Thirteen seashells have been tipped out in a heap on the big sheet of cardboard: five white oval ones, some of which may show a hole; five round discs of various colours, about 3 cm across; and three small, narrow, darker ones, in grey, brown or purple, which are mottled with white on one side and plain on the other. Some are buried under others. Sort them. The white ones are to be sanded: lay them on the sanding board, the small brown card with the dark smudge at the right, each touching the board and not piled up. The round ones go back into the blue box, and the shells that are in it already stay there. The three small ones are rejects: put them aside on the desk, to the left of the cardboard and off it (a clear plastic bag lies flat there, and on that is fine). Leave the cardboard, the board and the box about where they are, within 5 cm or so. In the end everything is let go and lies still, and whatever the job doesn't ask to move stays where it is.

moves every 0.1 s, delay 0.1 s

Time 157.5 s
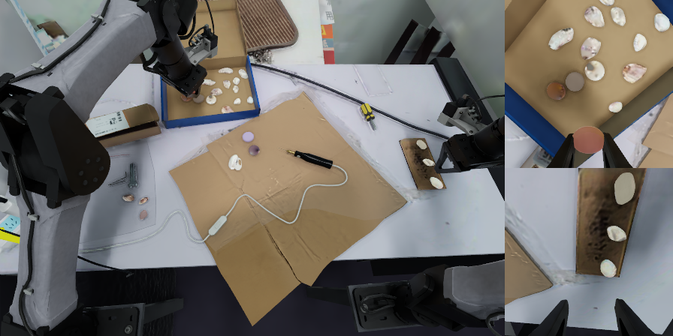C565 R612621308500600500598500517047 L465621358507597525582508444027

R464502502500494500500 L504538513502492496500
R457502501500492501500 L506545510502492496500
R467502501500494501500 L506538510502493496500
R469501501500495501500 L507528511504494497500
R465502501500494501500 L508520513505496497500
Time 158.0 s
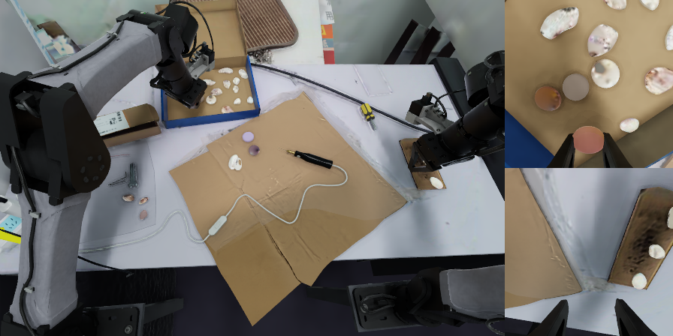C565 R598621309500600501596499530047 L464633359506597523586507449027

R458502501499492501500 L507521511504497497500
R466502501499494500500 L506518509503497497500
R468502501499495500500 L506516507503497498500
R466502500499495501500 L506515506502498498500
R459502501499493501500 L505513505502498498500
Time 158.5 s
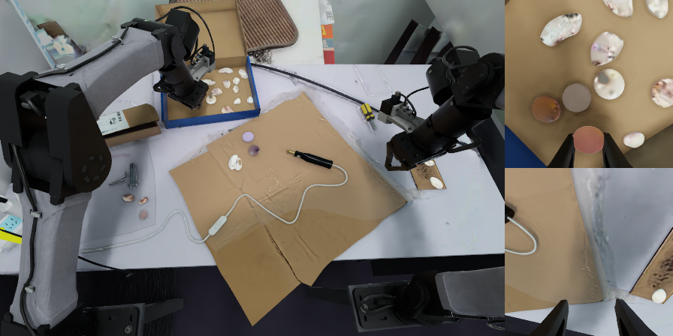C565 R584621310500600501592499540047 L464635360507596526586507450027

R468502500499494501500 L505512506502498498500
R469502501499495500500 L505512505502498498500
R466502503499494500500 L505510504
R459502505499493501500 L504507503
R467502506499494501500 L503503503
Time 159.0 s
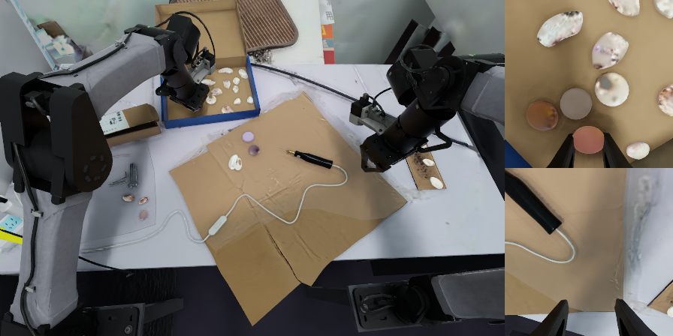C565 R569621310500600501586499551047 L464638361507596527587507452027

R468504506498495500500 L502500501500500499514
R465505505498494500500 L501500500500500500510
R457505506498492500500
R465505505498494500500
R466505505498494500500
